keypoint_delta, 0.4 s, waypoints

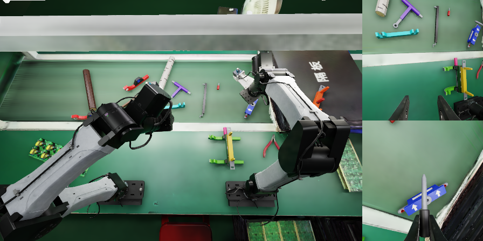R 299 649 391, 16 93 32, 78 -32 54, 14. L -58 524 221, 31 86 41, 95 -31 -7, 39. Camera 773, -1 92 38, 100 2 0

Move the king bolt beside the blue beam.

R498536492477465574462477548 L499500500505498500497501501
